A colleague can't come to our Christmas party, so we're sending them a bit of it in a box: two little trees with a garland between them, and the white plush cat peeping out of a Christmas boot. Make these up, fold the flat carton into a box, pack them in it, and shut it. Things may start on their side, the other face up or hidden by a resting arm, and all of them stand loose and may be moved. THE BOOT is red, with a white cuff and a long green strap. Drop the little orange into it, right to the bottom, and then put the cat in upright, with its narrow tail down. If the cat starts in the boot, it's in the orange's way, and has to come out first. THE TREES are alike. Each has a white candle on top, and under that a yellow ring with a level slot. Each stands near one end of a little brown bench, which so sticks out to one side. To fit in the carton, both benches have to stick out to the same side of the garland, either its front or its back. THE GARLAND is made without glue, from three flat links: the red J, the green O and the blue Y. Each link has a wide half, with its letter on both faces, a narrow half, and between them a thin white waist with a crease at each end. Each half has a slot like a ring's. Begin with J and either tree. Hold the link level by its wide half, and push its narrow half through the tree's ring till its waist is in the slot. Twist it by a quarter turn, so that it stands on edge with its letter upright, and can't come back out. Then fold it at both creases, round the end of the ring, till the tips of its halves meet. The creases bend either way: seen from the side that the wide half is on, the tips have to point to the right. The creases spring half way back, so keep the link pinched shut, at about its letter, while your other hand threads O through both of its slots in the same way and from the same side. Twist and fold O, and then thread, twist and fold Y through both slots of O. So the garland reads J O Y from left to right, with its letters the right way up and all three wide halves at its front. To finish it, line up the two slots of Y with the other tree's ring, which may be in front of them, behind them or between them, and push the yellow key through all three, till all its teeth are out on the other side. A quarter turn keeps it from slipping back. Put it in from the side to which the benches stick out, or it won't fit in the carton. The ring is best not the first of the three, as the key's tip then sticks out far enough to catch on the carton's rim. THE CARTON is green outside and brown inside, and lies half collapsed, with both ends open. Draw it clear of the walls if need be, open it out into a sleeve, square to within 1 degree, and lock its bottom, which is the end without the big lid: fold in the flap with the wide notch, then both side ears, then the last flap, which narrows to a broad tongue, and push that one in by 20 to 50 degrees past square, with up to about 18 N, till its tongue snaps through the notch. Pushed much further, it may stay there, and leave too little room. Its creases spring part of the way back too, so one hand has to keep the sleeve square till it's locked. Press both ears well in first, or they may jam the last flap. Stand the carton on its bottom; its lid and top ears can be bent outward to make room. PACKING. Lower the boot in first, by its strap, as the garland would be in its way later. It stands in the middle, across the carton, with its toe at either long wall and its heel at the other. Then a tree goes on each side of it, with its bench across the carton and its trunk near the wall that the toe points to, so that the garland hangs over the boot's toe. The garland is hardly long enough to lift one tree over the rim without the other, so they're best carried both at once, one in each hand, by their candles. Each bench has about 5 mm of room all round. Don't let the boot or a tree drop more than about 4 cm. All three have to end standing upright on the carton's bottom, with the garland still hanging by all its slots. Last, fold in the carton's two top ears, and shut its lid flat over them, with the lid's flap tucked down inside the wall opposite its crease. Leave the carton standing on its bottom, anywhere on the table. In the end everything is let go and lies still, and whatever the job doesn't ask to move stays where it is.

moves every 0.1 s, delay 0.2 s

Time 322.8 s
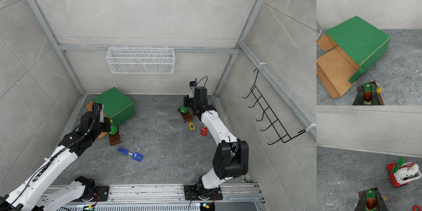C550 R550663397483552584598502518011 L438662356503553585600498498011

R463499514503496501490 L523499520504494501490
R462497514503496501490 L523499520504494501490
R466496515503497501490 L521498519505494501490
R463497515503496501490 L523499520505495501490
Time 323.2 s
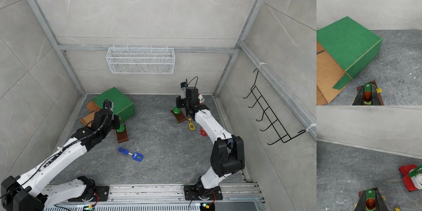C550 R538665398477553582596502526011 L449664361504553585600498496011

R461499514503496501490 L524499521505495501490
R464500513502496501490 L522499520504495502490
R461500513502496501490 L511498514504494501490
R460500513502495502490 L499496507504493502490
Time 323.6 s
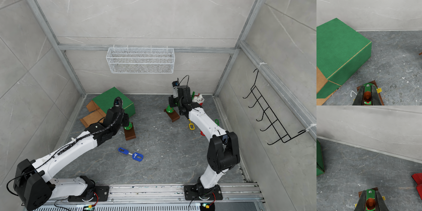C550 R525664399470552580594502534011 L460666367507552585600497494011

R464500512502496502490 L490495504504493502490
R461502511501495501490 L489495503503493503490
R458502511501495501490 L490496503503494503490
R461502511501495501490 L490496503503494503490
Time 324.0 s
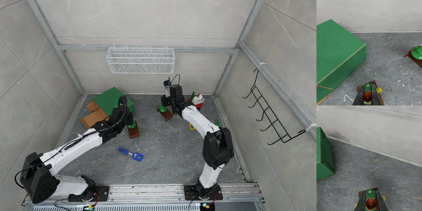C550 R513664400464551578591502541011 L462666368507552585600496494011

R459504509501495501490 L490497503503494503490
R461506508500495500490 L490497503503494503490
R463507509499495500490 L490497502503494503490
R474507508499497500490 L490497502502494503490
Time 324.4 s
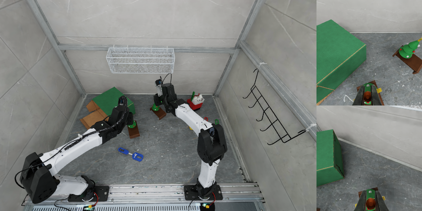C550 R499663402456549575587502549011 L462665368507551586600496494011

R479508506499497500490 L490497502502494503490
R482509506 L490498502502494503490
R480508506499498499490 L490498502502494504490
R479508505499497500490 L490498502502494504490
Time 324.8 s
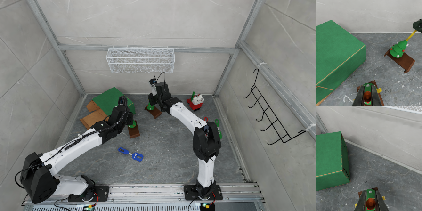C550 R494663403454549574586502551011 L462665369507551586600495495011

R482508504 L490498502502494504490
R485509504499498499490 L490499502502494504490
R486509505 L490499502502494504490
R486509505499498499490 L491499501502495503490
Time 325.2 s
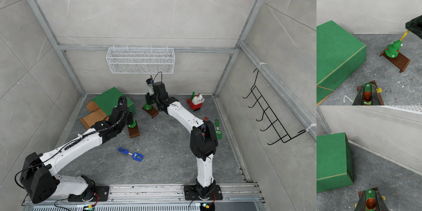C550 R489663403452549573584502554011 L462665369506551586600496495011

R485509504 L493500501501496503490
R488509504 L493500501501496503490
R491508504 L493500501501496503490
R493508504 L493500501501496503490
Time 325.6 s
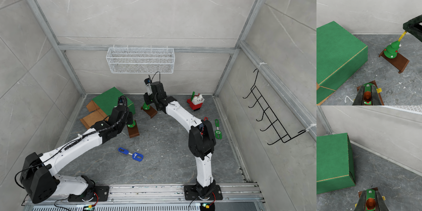C550 R487663403451549572583502555011 L462665369505550586600496496011

R495508504 L493500501501496503490
R495509504 L493500501501496503490
R495509504 L494500501501497502490
R495509504 L496501500
